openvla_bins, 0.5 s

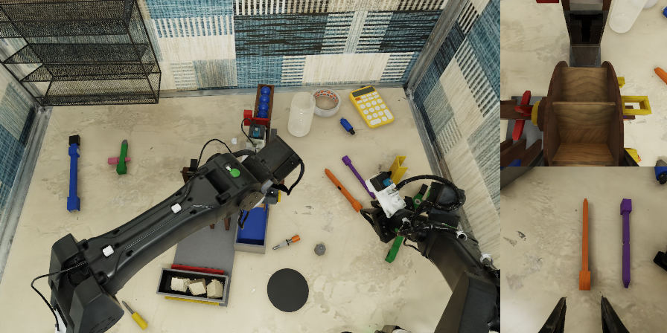R 290 103 824, -38 -17 91, 84 -48 26, 34. L 9 33 741, 7 -4 100, 99 10 -6, 58. Camera 827, -1 -49 -87

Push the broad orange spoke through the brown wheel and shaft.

125 120 149 135 131 127 93 128 128 128 128 128 128 46
